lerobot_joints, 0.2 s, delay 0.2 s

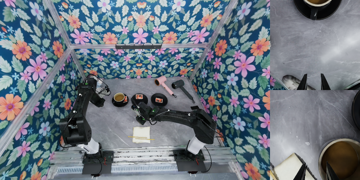R joints 54 97 65 -28 3 5, 243 25 84, 30 35 -89, 76 -65 0, 35. L joints 4 90 84 -73 9 41, 317 308 174, 16 -13 -98, -61 -79 0, 21. Camera -126 67 876, 64 -2 -77, -2 -100 0
{"right_j1.pos": 54.3, "right_j2.pos": 97.2, "right_j3.pos": 65.1, "right_j4.pos": -28.4, "right_j5.pos": 3.1, "right_j6.pos": 5.2, "right_grip.pos": 36, "left_j1.pos": 4.2, "left_j2.pos": 90.4, "left_j3.pos": 83.7, "left_j4.pos": -73.2, "left_j5.pos": 8.9, "left_j6.pos": 41.3, "left_grip.pos": 22}

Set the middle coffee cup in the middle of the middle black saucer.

{"right_j1.pos": 53.5, "right_j2.pos": 99.0, "right_j3.pos": 62.2, "right_j4.pos": -23.4, "right_j5.pos": 2.8, "right_j6.pos": 3.9, "right_grip.pos": 36, "left_j1.pos": 4.2, "left_j2.pos": 90.4, "left_j3.pos": 83.7, "left_j4.pos": -73.2, "left_j5.pos": 8.9, "left_j6.pos": 41.3, "left_grip.pos": 23}
